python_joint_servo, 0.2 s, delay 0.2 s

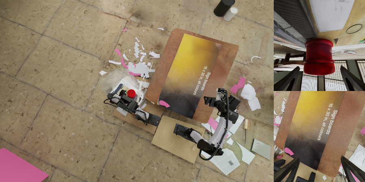R joints -9 76 83 -66 -16 -20, 315 -189 245, 53 21 -82, 30 -95 -5, 92. L joints 81 126 66 -49 40 -61, 152 454 -59, 58 -34 -74, 51 86 1, 91. Camera -25 300 1239, 19 7 -98, 35 -94 0
right.servo_j([-0.151, 1.321, 1.444, -1.156, -0.281, -0.357])
right.gripper.move(0.092)
left.servo_j([1.405, 2.204, 1.158, -0.857, 0.694, -1.072])
left.gripper.move(0.091)

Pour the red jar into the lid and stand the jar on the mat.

left.servo_j([1.351, 2.208, 1.158, -0.857, 0.695, -1.069])
left.gripper.move(0.092)
